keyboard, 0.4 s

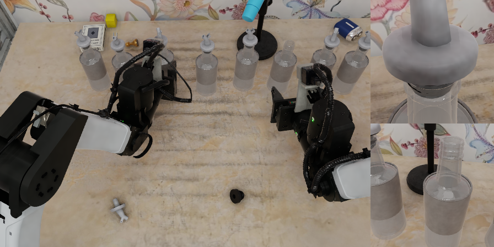R 206 601 451, -11 22 97, 99 -2 11, 69. L -81 616 550, 22 19 96, 97 0 -23, 53. Camera 705, -4 85 52, 100 4 0

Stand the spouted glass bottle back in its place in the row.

L> a1 f14 s2 k2 j1 x18
